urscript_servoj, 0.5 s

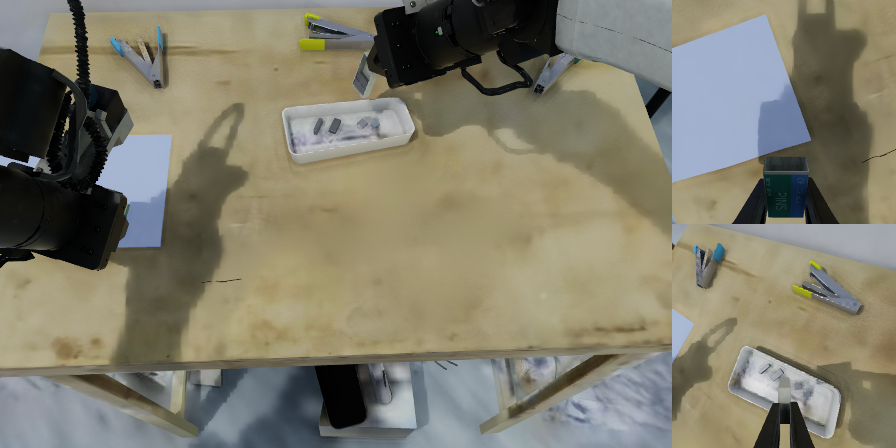R joints 24 120 97 -29 -16 3, 476 -42 114, 41 49 -76, 51 -82 -25, 7. L joints -17 81 49 -35 -2 1, 300 227 76, 38 -8 -92, -29 -96 -4, 26. Camera 57 5 555, 45 0 -89, 0 -100 1
servoj([0.4257, 2.1006, 1.6900, -0.5118, -0.2847, 0.0566]) # right
rq_move(235) # right
servoj([-0.2901, 1.4088, 0.8518, -0.6163, -0.0310, 0.0234]) # left
rq_move(185) # left

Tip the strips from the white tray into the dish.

servoj([0.5041, 2.1455, 1.6662, -0.5030, -0.0453, 0.0036]) # right
rq_move(245) # right
servoj([-0.1948, 1.6322, 0.9196, -0.8255, -0.0020, -0.0012]) # left
rq_move(189) # left
